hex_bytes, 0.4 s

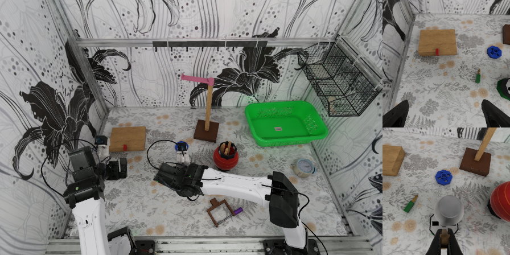R -31 746 410, -4 64 77, 100 -2 7, 10. L -292 678 386, 0 67 74, 100 0 0, 91. Camera 919, 0 78 63, 100 0 0

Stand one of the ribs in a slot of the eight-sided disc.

7FB8018027FC7F8806BFD80080080080080080001D
